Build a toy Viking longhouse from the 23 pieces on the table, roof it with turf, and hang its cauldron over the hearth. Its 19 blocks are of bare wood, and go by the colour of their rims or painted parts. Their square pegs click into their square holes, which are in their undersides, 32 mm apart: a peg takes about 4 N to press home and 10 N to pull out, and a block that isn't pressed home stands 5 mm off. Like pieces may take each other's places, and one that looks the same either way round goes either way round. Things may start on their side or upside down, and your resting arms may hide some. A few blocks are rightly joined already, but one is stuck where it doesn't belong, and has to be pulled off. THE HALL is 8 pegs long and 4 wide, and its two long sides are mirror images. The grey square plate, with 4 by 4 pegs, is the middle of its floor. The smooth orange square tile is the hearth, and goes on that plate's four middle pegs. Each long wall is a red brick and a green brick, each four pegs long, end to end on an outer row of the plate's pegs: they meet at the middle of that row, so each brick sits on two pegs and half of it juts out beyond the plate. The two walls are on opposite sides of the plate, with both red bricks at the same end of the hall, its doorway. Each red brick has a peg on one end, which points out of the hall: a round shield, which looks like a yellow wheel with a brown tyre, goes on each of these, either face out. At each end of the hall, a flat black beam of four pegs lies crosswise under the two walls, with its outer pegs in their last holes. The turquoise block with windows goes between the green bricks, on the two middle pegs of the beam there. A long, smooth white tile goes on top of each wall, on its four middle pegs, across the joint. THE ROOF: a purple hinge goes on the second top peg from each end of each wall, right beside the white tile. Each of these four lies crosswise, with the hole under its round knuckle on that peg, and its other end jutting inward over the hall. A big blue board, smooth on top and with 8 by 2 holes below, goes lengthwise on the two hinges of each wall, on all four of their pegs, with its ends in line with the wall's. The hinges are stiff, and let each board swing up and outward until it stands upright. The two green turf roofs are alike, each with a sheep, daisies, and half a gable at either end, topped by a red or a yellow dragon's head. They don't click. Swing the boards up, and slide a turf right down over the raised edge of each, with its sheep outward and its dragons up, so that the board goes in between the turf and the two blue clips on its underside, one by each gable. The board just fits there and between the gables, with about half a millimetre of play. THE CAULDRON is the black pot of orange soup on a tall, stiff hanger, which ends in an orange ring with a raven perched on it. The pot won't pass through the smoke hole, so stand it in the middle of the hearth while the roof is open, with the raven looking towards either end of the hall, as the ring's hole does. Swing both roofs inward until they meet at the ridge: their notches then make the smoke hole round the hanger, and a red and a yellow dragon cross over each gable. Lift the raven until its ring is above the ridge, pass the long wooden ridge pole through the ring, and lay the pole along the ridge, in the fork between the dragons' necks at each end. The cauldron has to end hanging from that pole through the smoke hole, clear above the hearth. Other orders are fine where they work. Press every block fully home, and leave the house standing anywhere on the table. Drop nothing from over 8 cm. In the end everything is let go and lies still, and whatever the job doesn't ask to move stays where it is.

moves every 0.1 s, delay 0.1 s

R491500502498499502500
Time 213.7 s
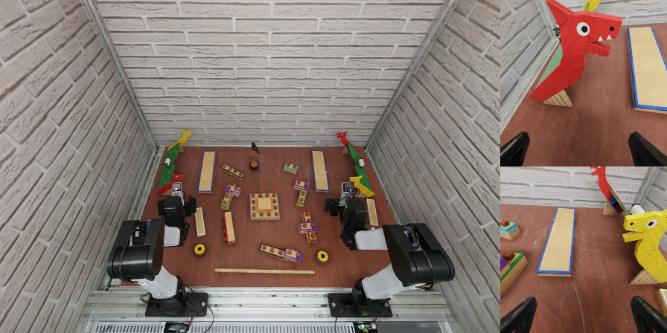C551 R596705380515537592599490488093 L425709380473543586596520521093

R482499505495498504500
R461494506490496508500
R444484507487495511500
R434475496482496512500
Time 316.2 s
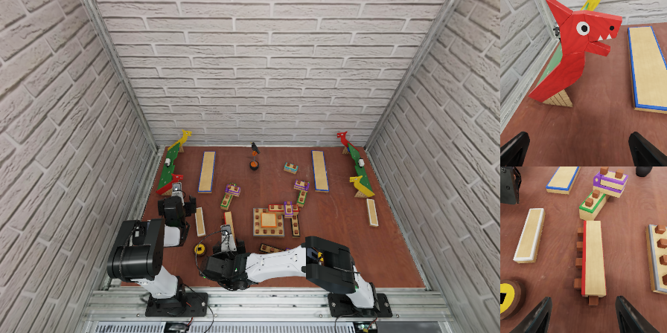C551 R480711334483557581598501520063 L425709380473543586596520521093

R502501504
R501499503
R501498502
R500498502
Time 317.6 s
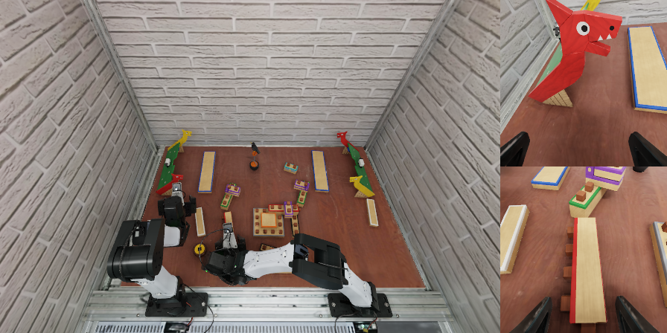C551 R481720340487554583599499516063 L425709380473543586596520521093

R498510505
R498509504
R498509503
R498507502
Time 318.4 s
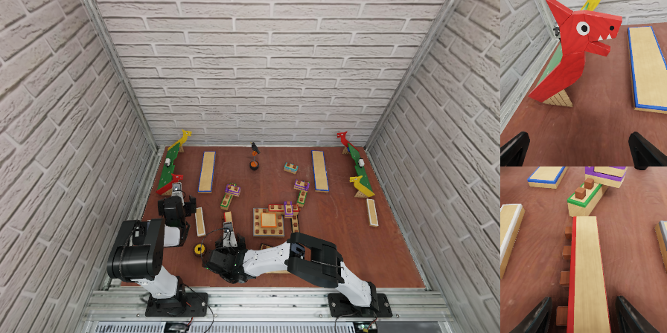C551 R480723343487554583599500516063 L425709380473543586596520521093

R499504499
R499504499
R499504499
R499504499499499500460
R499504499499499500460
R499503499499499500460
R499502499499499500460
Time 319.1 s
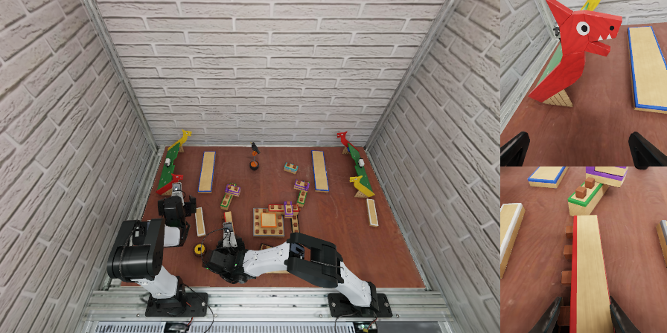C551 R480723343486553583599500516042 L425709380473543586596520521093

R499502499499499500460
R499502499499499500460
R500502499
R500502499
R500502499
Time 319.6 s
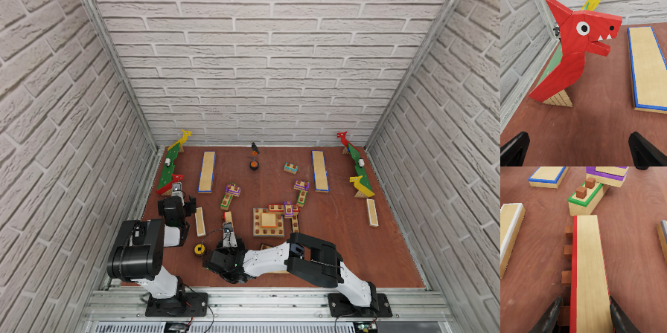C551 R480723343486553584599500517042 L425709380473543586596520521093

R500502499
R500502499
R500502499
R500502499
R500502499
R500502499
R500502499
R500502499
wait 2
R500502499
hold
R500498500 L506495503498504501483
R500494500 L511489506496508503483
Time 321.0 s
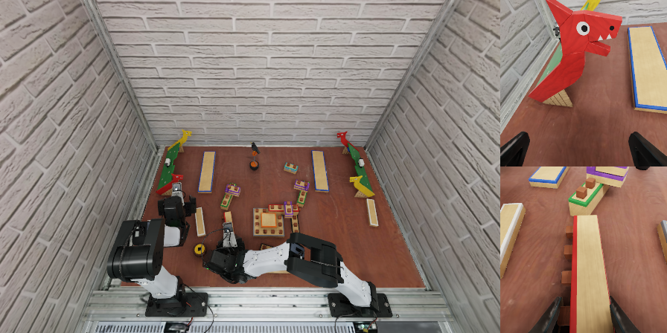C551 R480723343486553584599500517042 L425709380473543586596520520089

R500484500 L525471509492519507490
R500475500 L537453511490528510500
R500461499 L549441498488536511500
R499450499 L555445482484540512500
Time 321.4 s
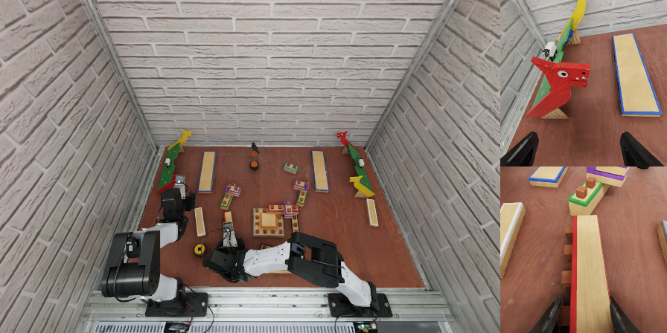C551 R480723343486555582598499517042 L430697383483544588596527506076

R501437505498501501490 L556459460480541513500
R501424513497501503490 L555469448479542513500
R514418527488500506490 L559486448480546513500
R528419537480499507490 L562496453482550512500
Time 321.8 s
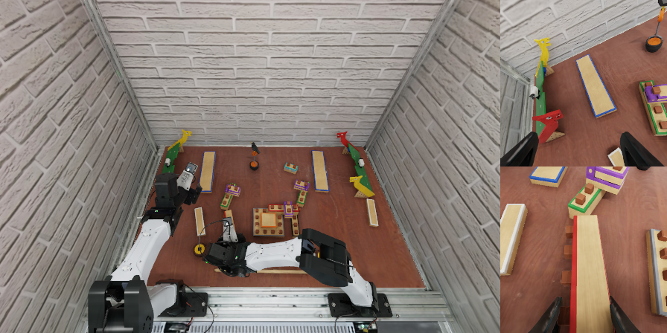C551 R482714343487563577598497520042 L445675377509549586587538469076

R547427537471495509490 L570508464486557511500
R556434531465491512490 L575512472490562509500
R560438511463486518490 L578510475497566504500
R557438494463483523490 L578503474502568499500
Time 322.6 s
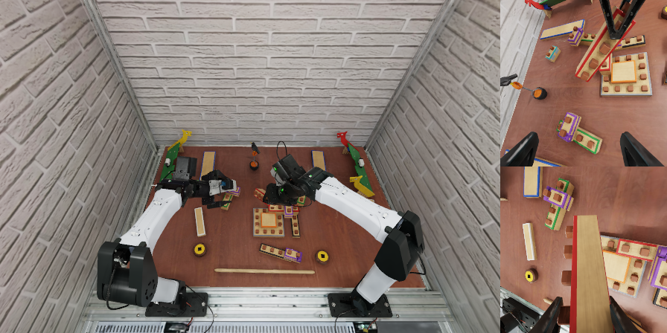C551 R520680359455586523589543514042 L485676366576557530502545411076

R502468475494489515490 L551480472512541478500
R498479483498492509490 L543484476509530481500
R497484490502494505490 L531488481505518486500
R498484495504497504490 L523491488502511490500
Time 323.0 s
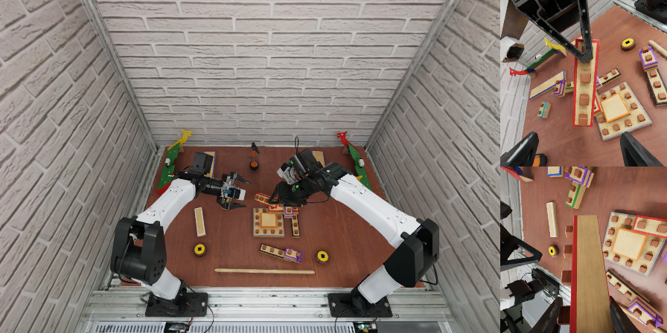C551 R522674352441581509581557516042 L501673360591542503476557422076

R499484498505498503490 L515496492499506493500
R500484500506499503490 L510501493496504495500
R500483501506499502490 L506503492494503497500
R500483501506499502490 L504503492494503497500
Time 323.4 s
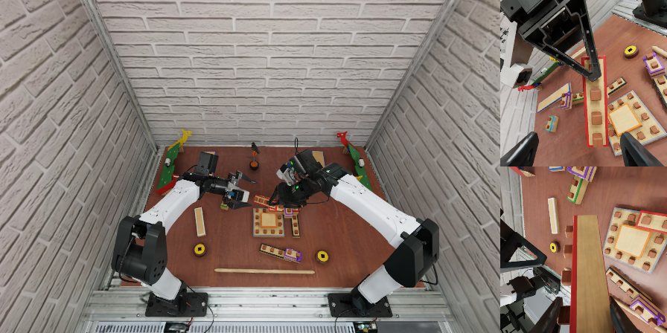C551 R521674351441580506580558516042 L505671360593537501475563427076

R500482501507499503490 L503503492493503498500
R499482502507499503490 L503504491493503498500
R499482502507499503490 L503504491493503498500
R499482502507499503490 L503504491493503498500
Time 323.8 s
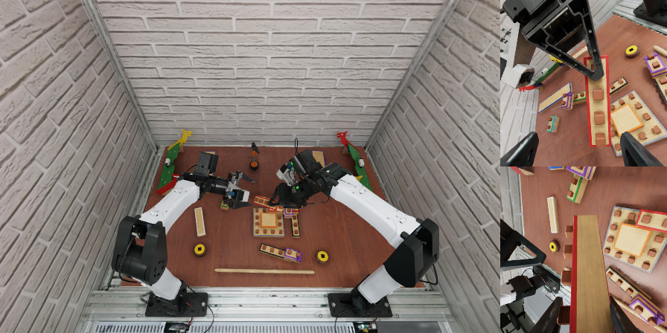C551 R522674351441580506580558516042 L505671360593537501476564427076

R499482502507499503490 L503504491493503498500
R499482502507499503490 L503504491493503498500
R499483503506500503490 L503504491493503498500
R499486503505500502490 L502504492493503498500
R498490504504500501490 L501503493494502499500
R498493504503500501490 L500502495496501500500
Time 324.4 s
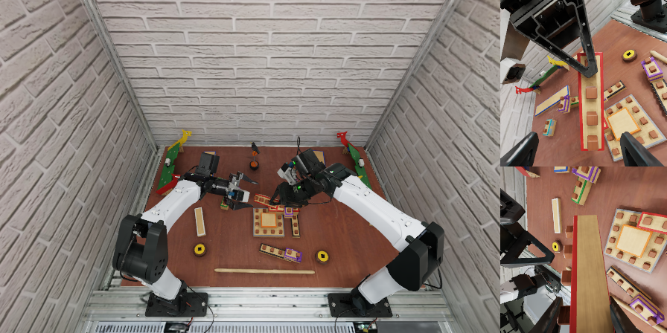C551 R522672350440579508579559518042 L506672359594535498475562425076

R498493504503500501490 L500501496
R498493504503500501490 L500501497
R498493504503500501490 L500500497
R498493504503501501490 L500500498
R498493504503501501490 L500500498
R498494504 L500500498
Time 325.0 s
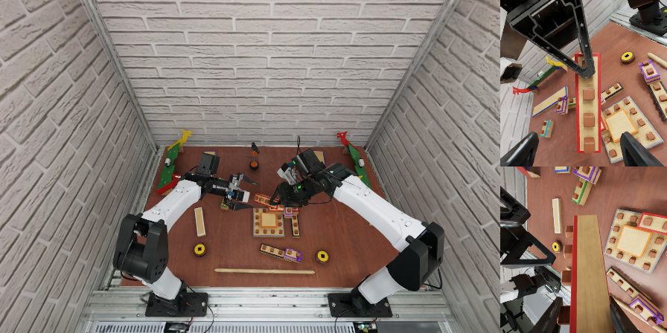C551 R522671350439579508579559519042 L506672358594535497475561424076

R499494504 L500500498
R499494504 L500500498
R499494504
R499495504
R499495504
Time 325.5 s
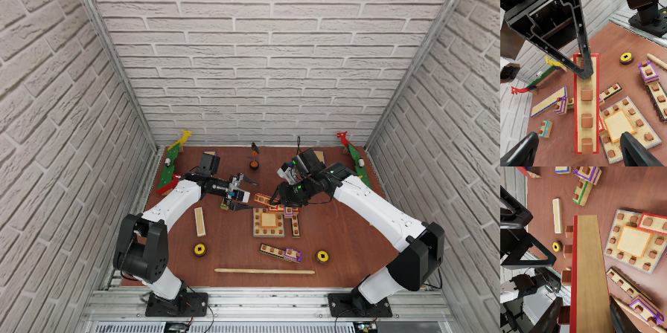C551 R522671350439579508579559519042 L506672358593535497475560424076

R499495504
R499495504
R499495504 L502500500
R499495504 L503501499
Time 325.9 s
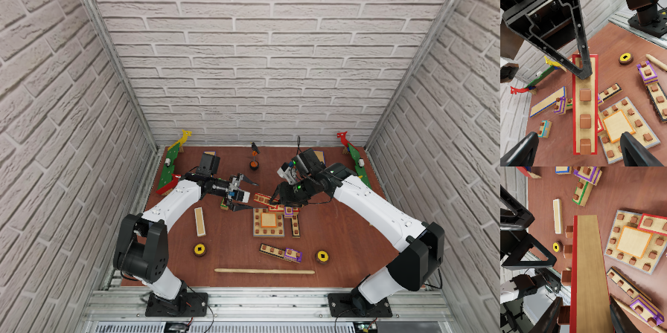C551 R522671350439579509579559519042 L506672358593535496474559423076

R499496503 L508504498500499499500
R500498502 L512507497499499499500
L515507498
L516504501
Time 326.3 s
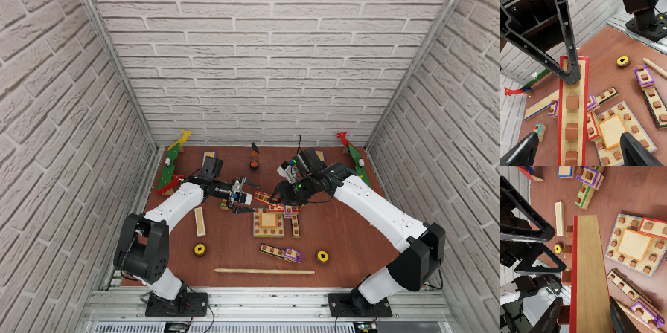C551 R521670351439578510578559520042 L509674355594535494474556422076

L515503505503497500500
L514505507503496500500
L511504508503496501500
L509505509503496501500
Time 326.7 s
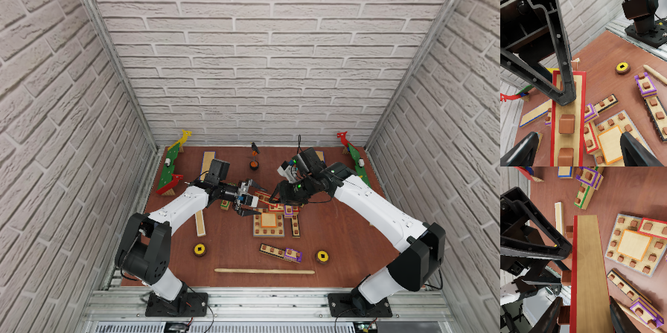C551 R522670351439578510579559520042 L514675354594533492474556421076

L508506510503496501500
L508507509503496502500
L507508508503496502500
L506506508503496502500
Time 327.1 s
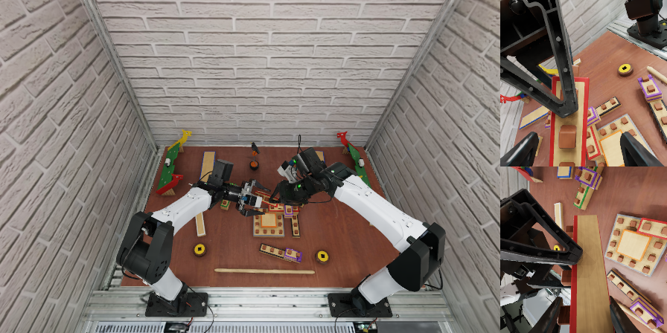C551 R522670351439579511579559519042 L517676354594533492474556421076

L505506509503496502500
L503506509503496502500
L502506509503496502500
L500504508503497501500
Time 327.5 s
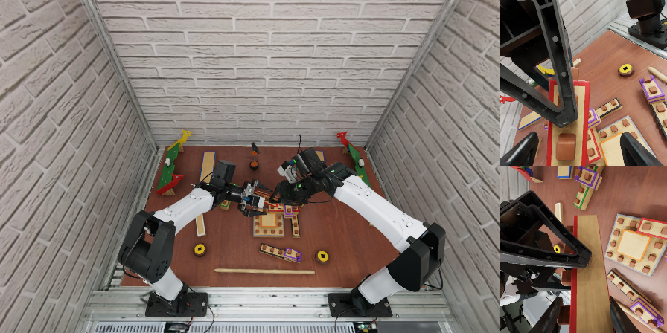C551 R522670351439579511579559519042 L518676354594533493474556421076

L500504508503497501500
L500505507503497501500
L500505507503497502500
L499505507503497502500
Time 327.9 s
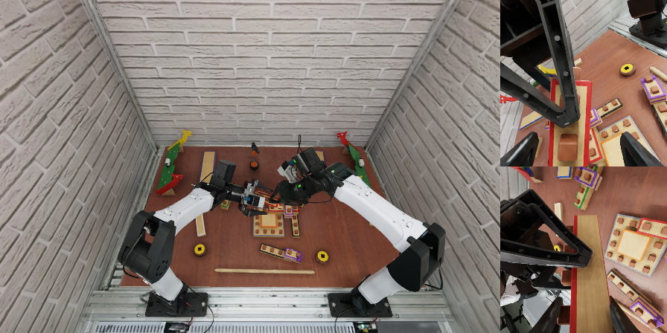C551 R522670351439579511579559519042 L519676354594533493475556421076

L499504507503497502500
L499504507503497502500
L499504507503497502500
L500504507503497502500
L499504507503497502500
L500503506503497501500
L500503505503498501500
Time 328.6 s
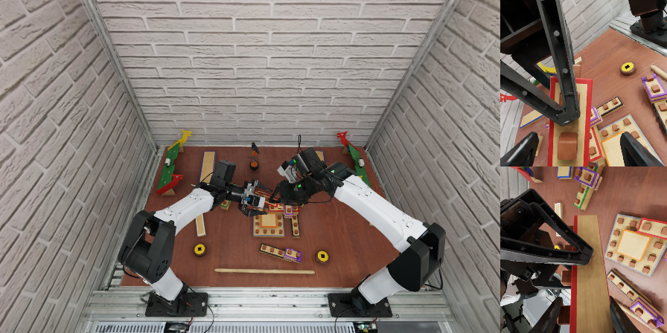C551 R522670351439579511579559519042 L519677354594533494475557421076

L500503505502498501500
L500502505
L500502505
L500502505
L500502505
L500502505
L500502504
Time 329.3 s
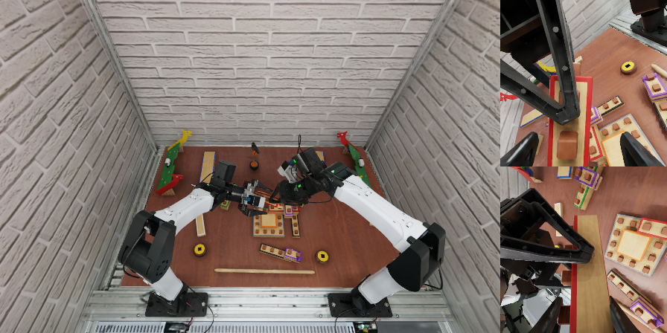C551 R522670351439578511579559519042 L518677355594534495475557421076

L500500503
L500500502
hold
hold
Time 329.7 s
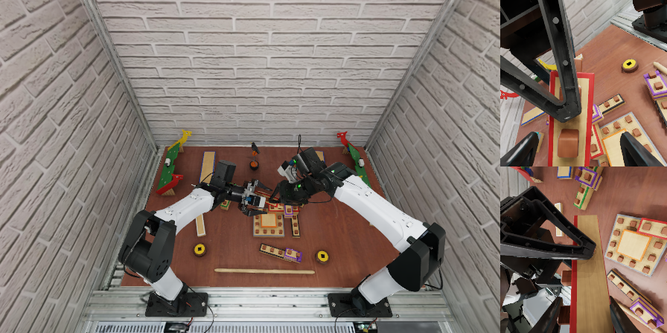C551 R522670351439578511579559519042 L518677355594535496476557422076

L500500501501500500460
L500500501501500500460
L500500501501500500460
L499501499500500500463
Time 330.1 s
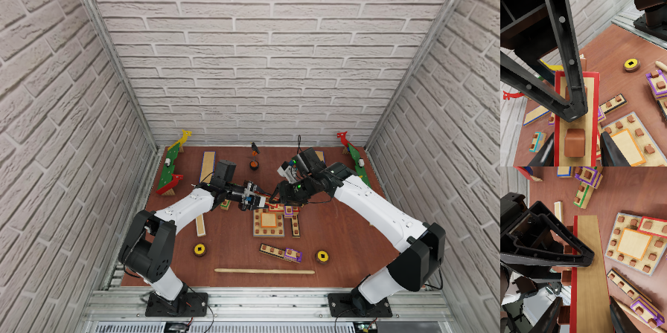C551 R522670351439579510579559519042 L519677356594534497476559423034

R500500502 L499502498499500501469
R500499502 L499502498499500501469
R499499502 L499502498499500501470
R499499502 L499502498
R500499502 L499502498
R500499502 L499502498
R500499502 L499503498
R499499502 L499502498
R499499502 L499502499
R500499502 L499502499
R500500502 L499502499
R500499502 L499502499
R499499502 L499502499
R499499502 L499502499
R499499502
R500499502 L499502499
R499499502
R500499502 L499502499
R500499502 L499502499
R500499502
R500499502
R500499502
R501498500501500500516
R502498499500500500516
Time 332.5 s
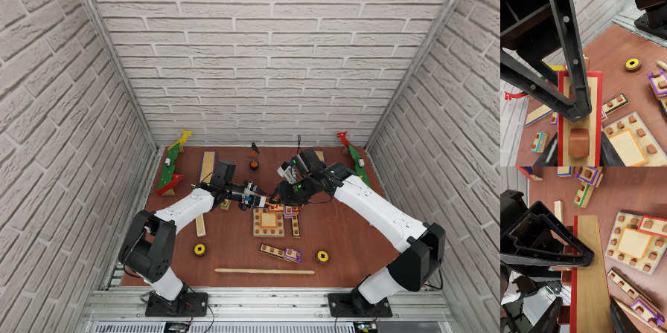C551 R522670351439579510579559519043 L519677356594534497476559423031

R502498499500500500515
R503501497 L502493502
R502502496 L503490504503500497490
R502502496 L503490504503500497490
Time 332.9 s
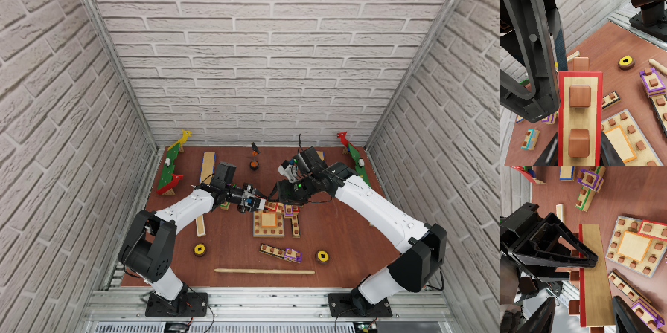C551 R521669352439578512578559520057 L518680355593537496474555421031

R504500495 L503490504503500497490
R506497495 L503490504503500497490
R513488494 L503490504503500497490
R520482491497499499500 L503490504503500497490
R535481487497499497500 L503492494498499501490
R546484483497499495500 L503495484494497505490
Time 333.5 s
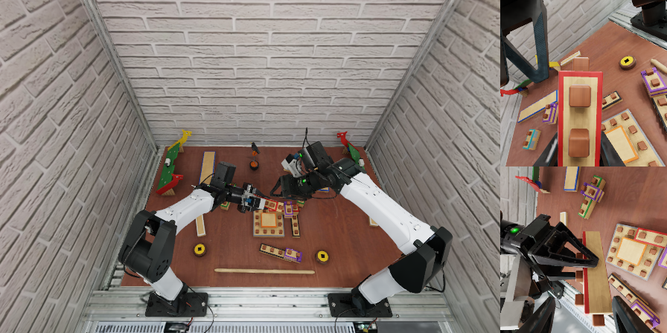C551 R525662354437576517578559521057 L518680355593537496475556421031

R563496478500500491500 L505504469484491516490
R573505475502501488500 L506510459476486525490
R581518468504501484500 L516527470471479536490
R584530464503502480500 L525541488468473544490
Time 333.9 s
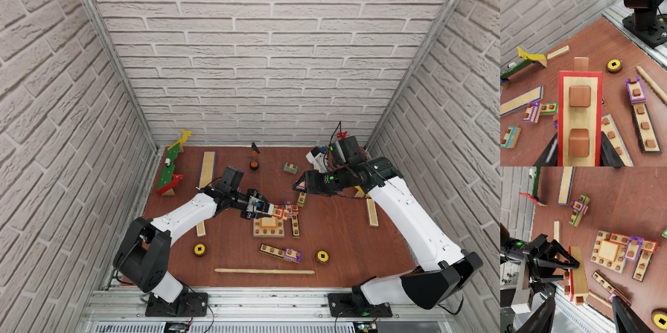C551 R544653353442576529581554522057 L522681345586550495472540413031

R582543464502502477500 L534555508475469549490
R579548466501501475500 L534569515480467551490
R576557471499501474500 L519570510487472544490
R574562475497500473500 L506561507493476534490
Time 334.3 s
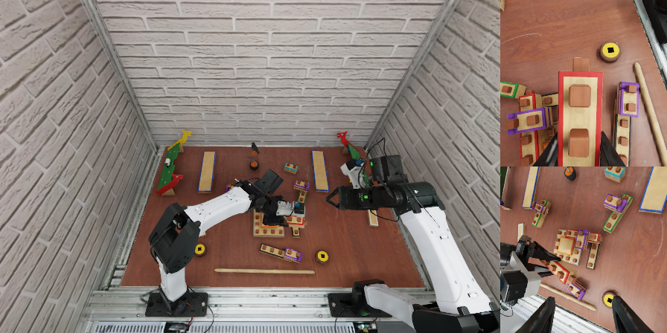C551 R571659345461581544592534519057 L537696344558581495481507402031

R569564476495499474500 L494539506498483521490
R564561477494498475500 L493522507500489511490
R547549480494496480500 L497510509502493504490
R533539482494495485500 L499506507501496502490
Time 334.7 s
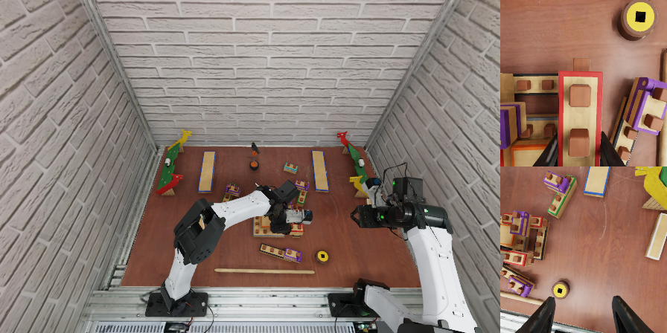C551 R594674339486587547599510512057 L537710343538592498495499400031

R515527487494494491500 L500506506
R505522490493495496500 L500506505
R499519491492497500500 L500506504
R498519490492498501500 L500505504
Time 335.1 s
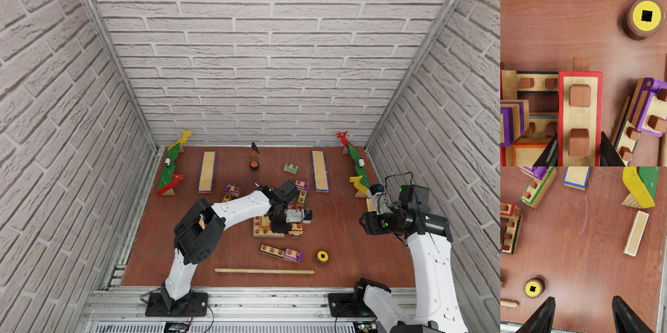C551 R601678338495587549599497515057 L537710344538593499497500400031

R497519489491499502500 L500505504
R496520489491499503500 L500505504
R496520489491499503500 L501505504
R496520489491499503500 L501504504
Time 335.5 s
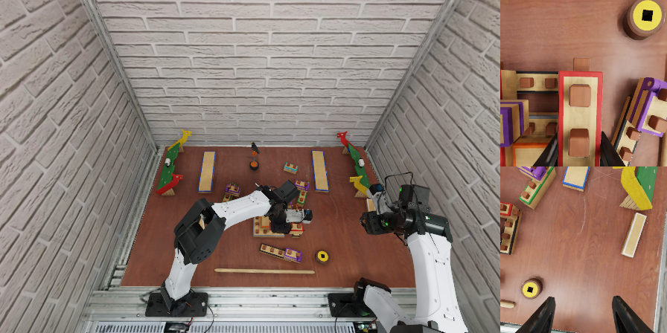C551 R601678338496587549599496516057 L537710344537593499497500400031

R495520488491499503500 L500505504
R495520488491499504500 L500504504
R495520488490499504500 L500504504
R495520488491499504500 L501504504
R495520488491499504500 L501504504
R495520488490499504500 L501504504
R494519488491499504500 L500504504
R494519488491499504500 L500504504
R494519488491499504500 L501503503
R494519488491499504500 L501502503
R494519488491499504500 L501502503
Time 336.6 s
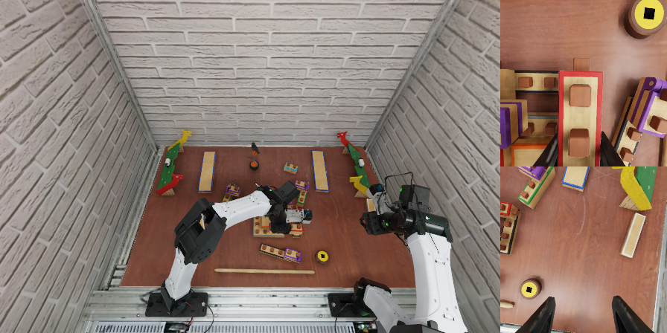C551 R602678338496587549599496516057 L537711344537593499497500400031

R495517490491499504500 L501502503
R496512492493499503500 L502500503
R497507495495500502500 L502499502
R497504496497500502500 L502499502
